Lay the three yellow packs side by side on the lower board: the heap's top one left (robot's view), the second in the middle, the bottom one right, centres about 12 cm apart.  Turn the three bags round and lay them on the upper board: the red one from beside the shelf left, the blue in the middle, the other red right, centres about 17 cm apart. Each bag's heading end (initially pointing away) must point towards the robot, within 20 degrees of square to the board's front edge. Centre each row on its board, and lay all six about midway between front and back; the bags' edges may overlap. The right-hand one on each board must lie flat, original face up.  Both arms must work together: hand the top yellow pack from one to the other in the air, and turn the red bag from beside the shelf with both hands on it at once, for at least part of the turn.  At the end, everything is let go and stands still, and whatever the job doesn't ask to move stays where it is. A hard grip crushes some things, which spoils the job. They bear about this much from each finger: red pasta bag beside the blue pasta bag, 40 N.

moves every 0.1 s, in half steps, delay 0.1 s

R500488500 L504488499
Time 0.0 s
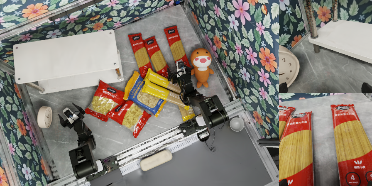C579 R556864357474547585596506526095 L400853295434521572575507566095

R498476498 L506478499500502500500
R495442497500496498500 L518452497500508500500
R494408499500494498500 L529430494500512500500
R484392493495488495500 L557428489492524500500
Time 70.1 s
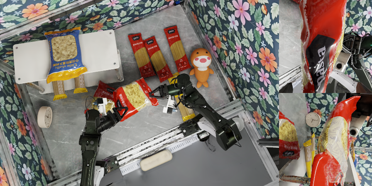C579 R515817307403513479487401497017 L484807287573545552538411524082

L494522523503490506500
L492520520503492506494
L491520518503492506494
L493518518503492506487
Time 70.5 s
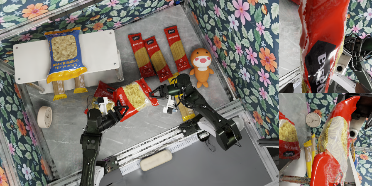C579 R515817307403513479487401497017 L485808288572545553538411524078

L493520516501492506487
L493520516501492506487
L493518516501494506487
L492518514501494506487
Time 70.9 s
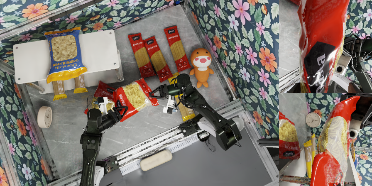C579 R515817307403513479487401497017 L485808288572545553538411524059

L492518514501494506487
L492518514501494506487
L492518514503494506487
L495514515503496506487
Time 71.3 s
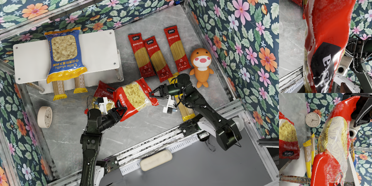C579 R515817307403513479488401497017 L484809288571546553538411525039

L497510515505496505487
L496504513505496503487
L496498513505496503487
L496492513505496503487
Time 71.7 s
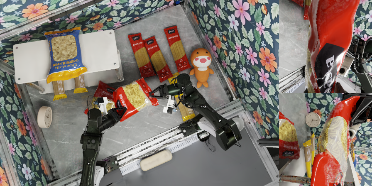C579 R515817307403513479488401497017 L484810288571546554539411526029

L496484513505496503494
L496484513505496503494
L496484513505496503494
L496486513507496503504
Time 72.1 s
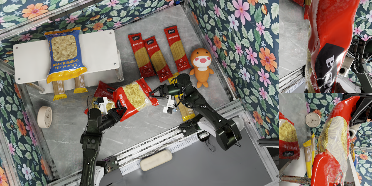C579 R515817307403513479487401497017 L484809288571547553539412526029

L496486513507496503500
L496486513507496503500
L496486513507496503500
L496486513507496503500
L496486513507496503500
L496486513507496503500
L496488513507496503500
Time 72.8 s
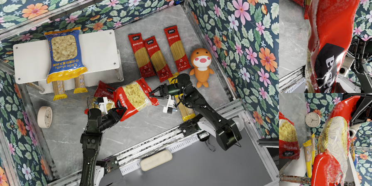C579 R515817307403513479488401497017 L484809289570547553539412526029

L496488511507498503500
R500504500 L496490509507498503500
R500504498 L496490509506498501500
R500504498 L496490509506498501500
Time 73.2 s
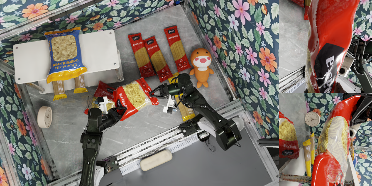C579 R515817308403512480488401497017 L484809289570547553539412526029

R500504498 L496490509506498501500
R500506498 L495490507506498501500
R500504498 L495490507506498501500
R500504498 L495490507506498501500
R500504498 L497490507506498501500
R500504498 L497490507506498501500
R500504498 L497490507
R500504498 L497490507
R500504498 L497490507
R500504498 L497492507
R500504498 L497490507
R501504504493502495540 L501486504508502500500
R502506508486506492540 L504480501510504498500
R502504508484506493540 L510472498514508497500
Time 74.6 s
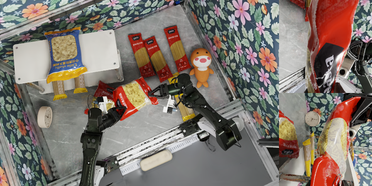C579 R515817307403513480488401496045 L484809290569548554540412527029

R500502510485506495518 L517462493517514495500
R509500513487510496509 L517464493517514495500
R517502515487512496500 L513464493517512495500
R540508519487520496500 L513452491517508493500
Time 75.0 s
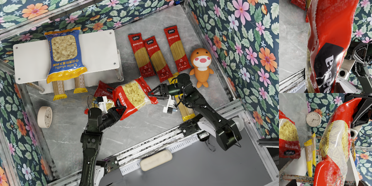C579 R516817307403513480487401497073 L484809290568548555540413527029

R557520524485528495500 L513438491521504492500
R562536527473534489500 L508400488526494489500
R554542526467536486500 L505368483532484486500
R527550525453536480494 L500328480537472483500
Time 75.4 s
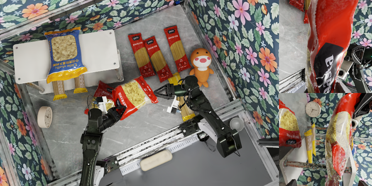C579 R524817310401513492487401497073 L484805290567546558539412526029

R507558527443540476494 L495308476541464482500
R490564532434544472487 L488320488537456481500
R480566532429546469490 L478344502531450482500
R477562537429548469488 L465392531521440484500
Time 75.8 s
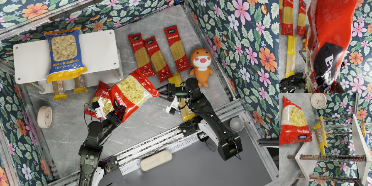C579 R524822311402521503479403516061 L485779286559531575529406515029

R476556543431552468493 L456426555515434485500
R476548547435554468489 L450458579511430486500
R476544547437554469492 L444468592512426488500
R478544545437556469489 L443458594518426486500
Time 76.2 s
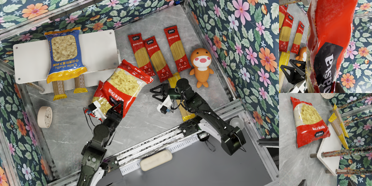C579 R519831312408539510469417546047 L482774293536530588523405523029

R480540543439556471493 L444440592524426485500
R479540541440556473490 L444426588529426482500
R481542540440556473493 L443424586531424482500
R481542536440554473489 L441430585529426482500
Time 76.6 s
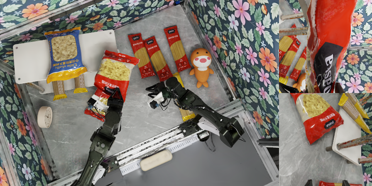C579 R514837315418556514469436571034 L477777308505532595515406531028

R480542534440554473492 L441440585527428483500
R481538530442552472489 L444452590524440485500
R483538528446550474493 L447462594520450488500
R490532522453544478494 L452474599514466489500
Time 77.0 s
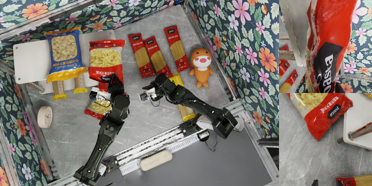C579 R509842319430570512477461589021 L473775324478528593503404529028

R495528517460538481500 L452484601511476492500
R503520514473530487500 L463500581507486493500
R504512511482522491500 L475514562501494494500
R506506509489518494500 L490524534497500494500
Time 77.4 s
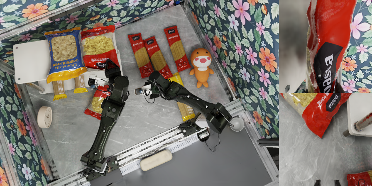C579 R508845320437577510485476596017 L467778341467529590497404529028

R502504510491516496500 L500526520495504495500
R500502510491514498500 L502522508495502497500
R500500512493512497500 L499518504497502496500
R500500512493512497500 L494510503
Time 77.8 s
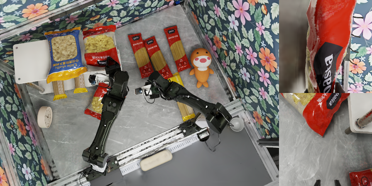C579 R508846319438578509487478597017 L467783344469534589495406534028

R500502512493512497500 L494506501
R500502512493512497500 L492504502
R500504512493512497500 L492504502
R500504512493512497500 L492504502
R500502512493512497500 L494504501
R500502512494512499500 L494504501
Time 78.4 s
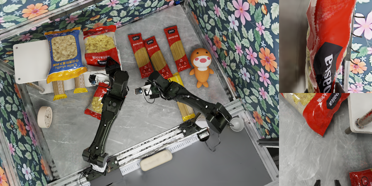C579 R508846319438578509487478597017 L467784345469534589494406534028

R500502512494512499500 L494504499
R500502512494512499500 L494504499
R500502512494512499500 L494504499
R500502512494512499500 L494504499
R500502512496510499500 L494504499
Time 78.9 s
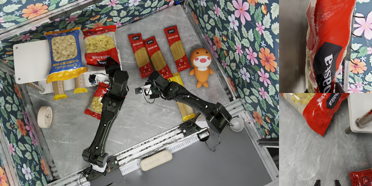C579 R508846320438578509488479597017 L467784345469534589494406534028

R500500510498508498500 L496504499
R499498506 L495504497
R501498506 L497504494
R501498506 L497504494
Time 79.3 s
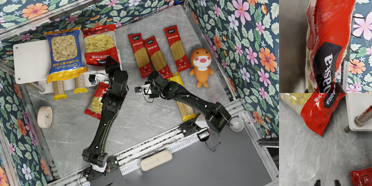C579 R508846320439578510491481598017 L467784345469533589494406533028

R503500506 L497504494
R501500504 L497504494
L497502493
L497502493
R503500504 L497504494
R503500504 L497502493
L499502494
L499504494
L497502493
L497498494496500503514
L499494494496500503505
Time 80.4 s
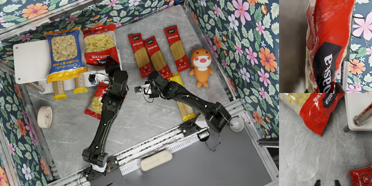C579 R508846320439579510491481598017 L466784346469533589494406532030

L498488492496500503513
L498484492494500503508
L498488492493500503519
L499502494491500504513
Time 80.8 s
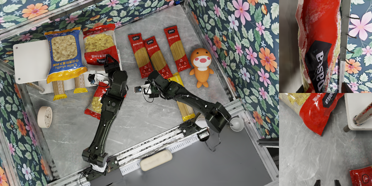C579 R508846320439579510492481598017 L466780345469531590493405530048

L499520496489500506507
L502528498487500507500
L502528498487500507500
L502528498487500507500
L500528498487500507513
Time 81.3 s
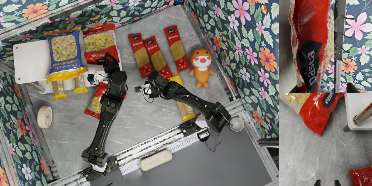C579 R508846320439579510492481598017 L466778345469529591492404528057

L500528498487500507513
L502528498487500507507
L502528498487500507500
L502528498487500507500
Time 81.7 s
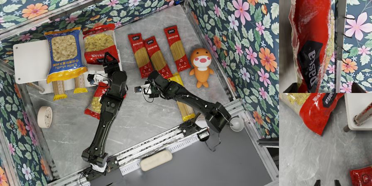C579 R508846320439579510492481598017 L466778345469530590492405529070

L502526498487500507500
L504524491487500507500
L507520484489500504500
L514514465493500503500
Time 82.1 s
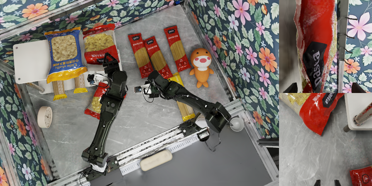C579 R508846320439579510492481598017 L466780344469532590493405531070

L516510446493500503500
L523508420493502503500
L522494404
L507502401495508507500
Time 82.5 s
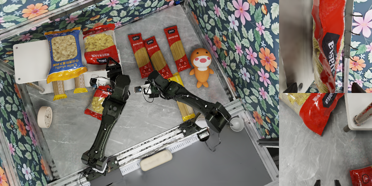C579 R508846320439579510492481598017 L469782338470534589496406534070

L494516407490514514500
L477542421485526525494
L475554434482538534494
L473566442479548539493
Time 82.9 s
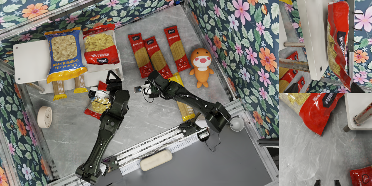C579 R508846320439579510492481598017 L468784323474536590505408538066

L473564446479554541500
L480562449479558541494
L486564448480562543495
L488566447478564543493
